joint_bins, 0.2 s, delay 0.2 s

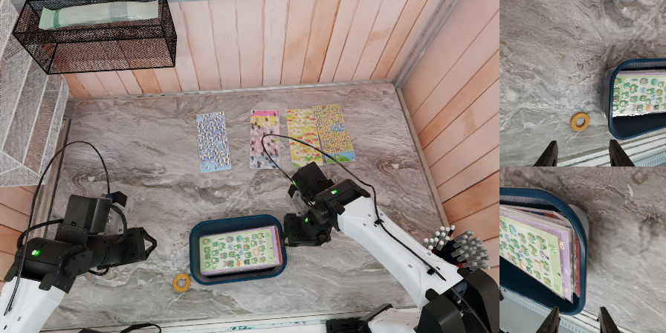R joints 24 87 60 -60 -23 22, 212 -134 105, -12 38 -92, 3 -92 -38, 32. L joints -15 64 55 -62 15 -23, 215 202 163, 24 -33 -91, 5 -94 35, 42. Camera 55 -32 861, 43 -2 -90, -7 -100 -1

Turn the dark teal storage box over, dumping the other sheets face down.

128 128 128 128 128 128 90 128 128 128 128 128 128 119
